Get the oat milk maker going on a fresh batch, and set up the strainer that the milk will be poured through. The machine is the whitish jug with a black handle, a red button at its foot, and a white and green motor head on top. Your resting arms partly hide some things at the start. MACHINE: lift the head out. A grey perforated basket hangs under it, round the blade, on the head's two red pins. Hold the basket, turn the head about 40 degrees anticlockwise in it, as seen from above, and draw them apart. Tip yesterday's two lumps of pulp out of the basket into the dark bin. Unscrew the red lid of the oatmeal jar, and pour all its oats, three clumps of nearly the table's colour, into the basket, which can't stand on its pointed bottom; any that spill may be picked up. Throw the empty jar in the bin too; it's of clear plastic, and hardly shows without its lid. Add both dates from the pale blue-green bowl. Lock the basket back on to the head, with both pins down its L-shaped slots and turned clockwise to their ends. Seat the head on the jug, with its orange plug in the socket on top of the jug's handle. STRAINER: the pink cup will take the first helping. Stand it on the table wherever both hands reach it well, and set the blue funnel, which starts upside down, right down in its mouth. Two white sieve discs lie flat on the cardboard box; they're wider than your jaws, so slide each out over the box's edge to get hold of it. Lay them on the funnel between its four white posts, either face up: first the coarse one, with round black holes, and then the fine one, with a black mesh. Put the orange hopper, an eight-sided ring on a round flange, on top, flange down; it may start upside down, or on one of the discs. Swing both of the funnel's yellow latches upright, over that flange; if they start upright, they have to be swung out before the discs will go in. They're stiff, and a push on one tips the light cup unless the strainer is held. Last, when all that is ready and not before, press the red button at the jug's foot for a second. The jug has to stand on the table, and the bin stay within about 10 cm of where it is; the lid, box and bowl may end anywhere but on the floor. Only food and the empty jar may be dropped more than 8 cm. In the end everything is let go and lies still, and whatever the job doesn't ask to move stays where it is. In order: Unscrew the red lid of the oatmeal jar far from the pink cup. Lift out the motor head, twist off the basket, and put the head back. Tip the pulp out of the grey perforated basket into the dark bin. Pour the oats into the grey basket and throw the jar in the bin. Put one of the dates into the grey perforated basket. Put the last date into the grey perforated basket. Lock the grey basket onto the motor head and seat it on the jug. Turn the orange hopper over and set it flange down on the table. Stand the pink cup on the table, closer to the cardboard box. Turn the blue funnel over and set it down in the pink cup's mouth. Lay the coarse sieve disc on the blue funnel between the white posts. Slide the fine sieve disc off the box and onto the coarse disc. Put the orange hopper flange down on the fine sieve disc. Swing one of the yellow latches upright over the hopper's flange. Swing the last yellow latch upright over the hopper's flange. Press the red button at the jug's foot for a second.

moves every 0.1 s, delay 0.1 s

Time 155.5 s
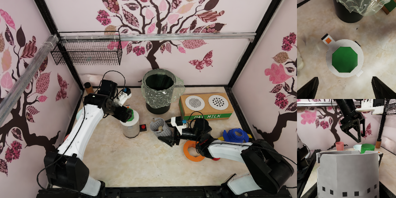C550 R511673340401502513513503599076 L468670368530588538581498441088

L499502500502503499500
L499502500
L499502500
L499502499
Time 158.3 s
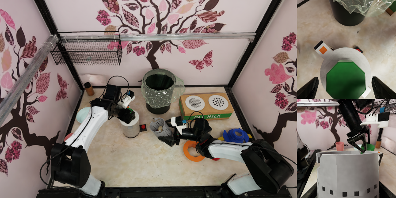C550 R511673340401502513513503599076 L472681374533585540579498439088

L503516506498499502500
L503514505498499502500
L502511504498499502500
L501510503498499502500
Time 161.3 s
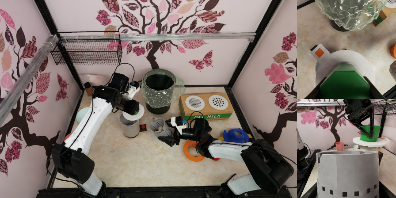C550 R511673340401502513513503599076 L482661369535586536584488447056

L529432454497482478490
L527432455498482478490
L523443462499483480490
L518455468499485483490
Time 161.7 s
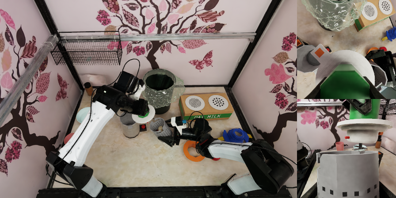C550 R511673340401502513513503599076 L494647356544582536587471460056

L508466479500488487490
L506475487502491489490
L506479491505493490490
L504479493506495491490
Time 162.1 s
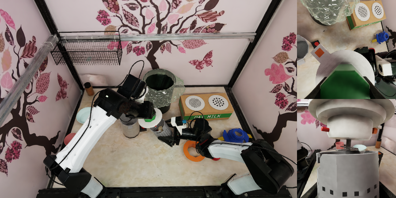C550 R511673340401502513513503599076 L500645349547581535588462470056

L505482495507497492490
L505484499507498492490
L504486501508498493490
L504483501509499493490
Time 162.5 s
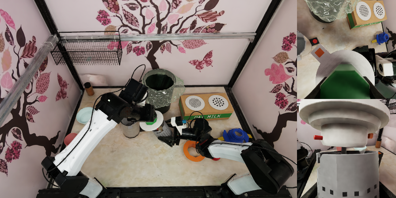C550 R511673340401502513513503599076 L501648347546581535588461474056

L504479502509499493490
L504479502509500492490
L505481502508500493490
L505484501508500493490
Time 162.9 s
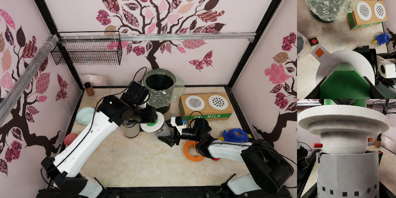C550 R511673340401503514514503599076 L502649347547581536588461474056

R500498500 L504483501507500494490
R500498499 L504483501507500494490
R500497499 L504481501506501494490
R500496499 L503481501506501494490
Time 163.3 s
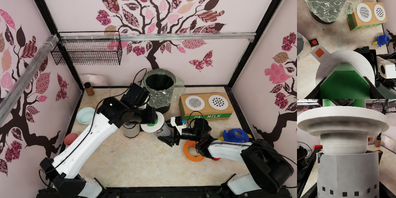C550 R511674340401503514514504599076 L502650347546580538588461474056

R500497499 L503482501506501494490
R500497499 L503482501506501494490
R500497499 L503483500505501495490
L502485500504501496490
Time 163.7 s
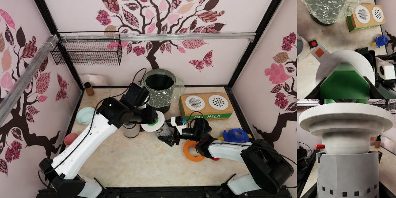C550 R511673340401502514514502599076 L502648348548578540588460473056

L501489499503501497490
R500503500 L501491500502501497490
R500503500 L500492500
R500503501 L500494500
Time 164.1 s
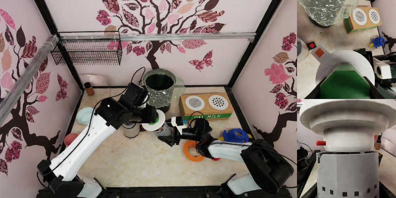C550 R511672340401501513513501599076 L503646347550576541586458472056

R500503501 L500496500
R500503501 L500497501
R500503500 L500498501
hold
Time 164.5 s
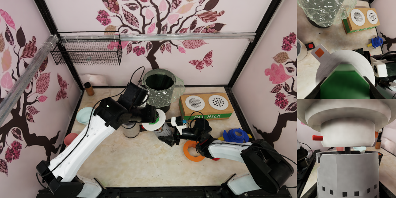C550 R511673340401502513513502599076 L503645347551575541586457471056

hold
hold
hold
hold
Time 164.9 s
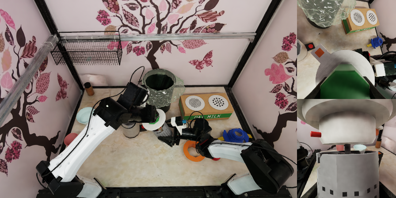C550 R511673340401502513513503599076 L503645347552575541586457471056

L500503500499499500490
L499505500499497499490
L500509500498496499490
L501513500498496499490
L502517500498496499490
L503518500498497500490
L503514500499497500490
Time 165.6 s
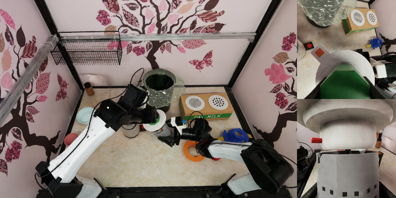C550 R511673340401502513513503599076 L504647347552575541585455473056

L502512501
L502512501
L503513501
L504513501
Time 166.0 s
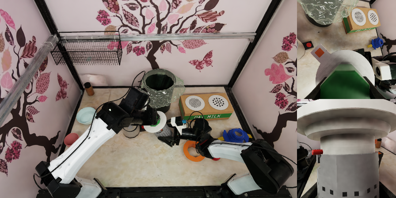C550 R511673340401502513513503599076 L504650347552575542586456474056

L503513501
L502510502
L501508501
L500506501
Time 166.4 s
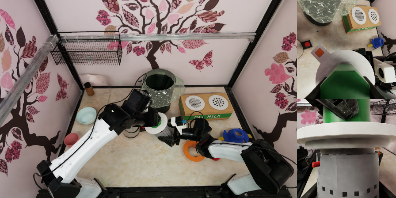C550 R511673340401502513513503599076 L505652347552575542586455474056

L500506501
L500505501
L500505501
L499504501
L499503501
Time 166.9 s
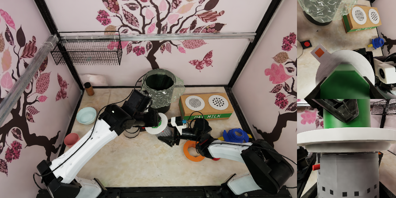C550 R511673340401502513514503599076 L506652347552575542586455474056

L498501501
L498501501
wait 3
L499500500501503500490
L499500500503507500490
L500500499506514500490
